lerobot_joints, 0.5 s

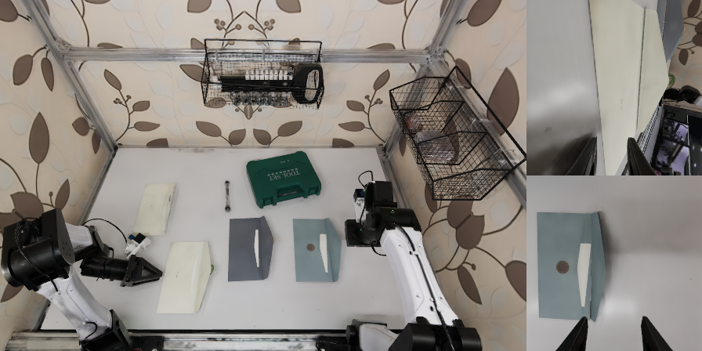R joints -4 68 58 -59 -1 -4, 258 -320 149, 35 0 -94, 1 -100 0, 46. L joints 27 110 43 -62 52 47, 195 259 23, 3 -87 -49, -4 -49 87, 26. Camera -124 -58 887, 63 0 -78, 0 -100 0
{"right_j1.pos": -4.0, "right_j2.pos": 68.0, "right_j3.pos": 57.6, "right_j4.pos": -59.1, "right_j5.pos": -1.0, "right_j6.pos": -4.0, "right_grip.pos": 49, "left_j1.pos": 26.7, "left_j2.pos": 109.9, "left_j3.pos": 43.4, "left_j4.pos": -61.6, "left_j5.pos": 51.8, "left_j6.pos": 46.9, "left_grip.pos": 28}

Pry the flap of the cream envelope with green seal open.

{"right_j1.pos": -4.1, "right_j2.pos": 68.1, "right_j3.pos": 57.6, "right_j4.pos": -59.1, "right_j5.pos": -1.0, "right_j6.pos": -4.0, "right_grip.pos": 49, "left_j1.pos": 28.0, "left_j2.pos": 111.3, "left_j3.pos": 44.9, "left_j4.pos": -67.6, "left_j5.pos": 50.5, "left_j6.pos": 49.3, "left_grip.pos": 29}
